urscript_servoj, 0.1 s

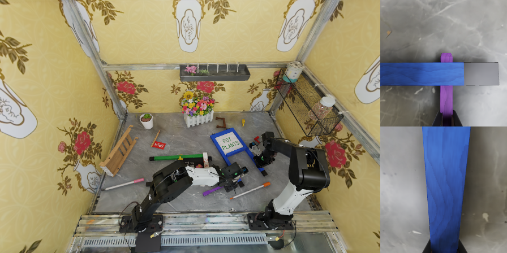R joints -9 100 56 -43 0 -30, 292 -339 18, 4 2 -100, 38 -93 0, 20. L joints -70 122 79 -16 -2 2, 193 -157 20, 23 -45 -86, -93 -37 -5, 11. Camera -140 64 889, 65 0 -76, -1 -100 -1
servoj([-0.1514, 1.7474, 0.9817, -0.7480, -0.0086, -0.5303]) # right
rq_move(201) # right
servoj([-1.2162, 2.1270, 1.3729, -0.2766, -0.0361, 0.0302]) # left
rq_move(227) # left

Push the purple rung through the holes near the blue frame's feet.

rq_move(254) # right
servoj([-1.2163, 2.1742, 1.4574, -0.3253, -0.0349, 0.0274]) # left
rq_move(255) # left
